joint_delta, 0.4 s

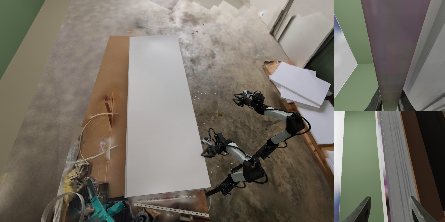R joints -8 89 52 23 -26 83, 471 -224 245, 93 31 -21, -19 -8 -98, 56. L joints -16 83 47 -49 -84 7, 266 330 208, 28 95 -10, -4 -9 -99, 21. Camera 127 753 1402, 42 -31 -85, -59 -81 0

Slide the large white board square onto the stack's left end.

R500500500500500500501 L528468495415479529479
